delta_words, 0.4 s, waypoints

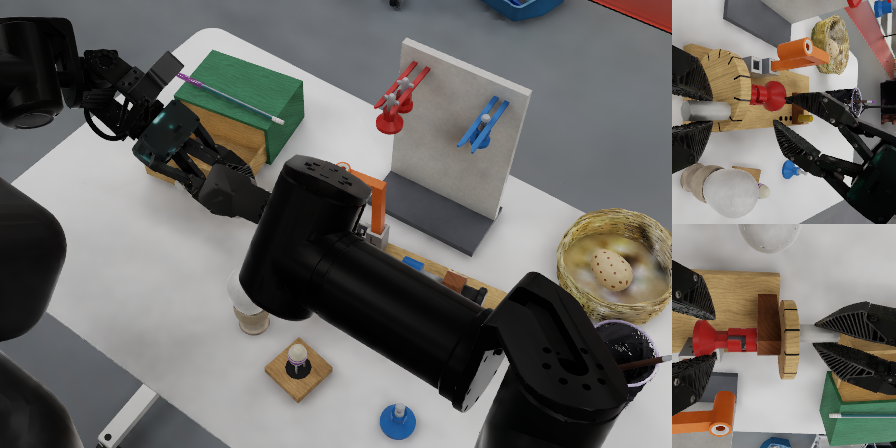R -16 839 593, 3 82 57, 41 -53 74, 34. L -120 847 648, 75 53 -40, -46 -1 -89, 19. Camera 967, 0 81 59, 100 0 0

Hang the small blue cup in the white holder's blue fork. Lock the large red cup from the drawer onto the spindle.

R right 6 up 21 near 35 tipaway 7 cw 6 tipleft 5 open 1 L left 3 up 2 away 2 open 17
